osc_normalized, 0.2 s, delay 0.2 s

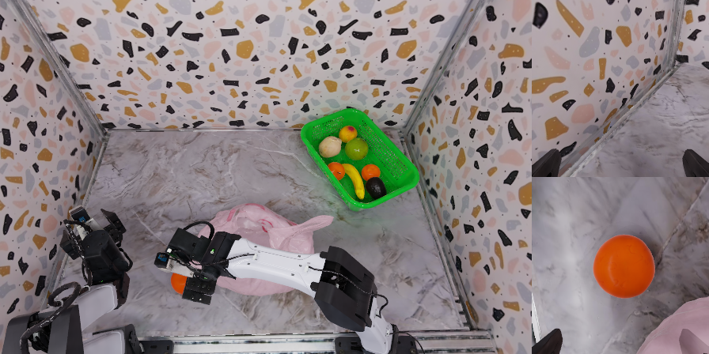R 168 143 94, 7 34 -94, 99 -16 2, 93. L 302 446 143, 73 66 -18, 66 -75 -9, 94. Camera -82 -14 924, 56 -2 -83, -2 -100 1

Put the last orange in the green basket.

[0.000, -0.003, 0.003, 0.002, -0.004, -0.006, -0.99, 0.000, 0.000, 0.000, 0.000, 0.000, 0.000, -1.00]
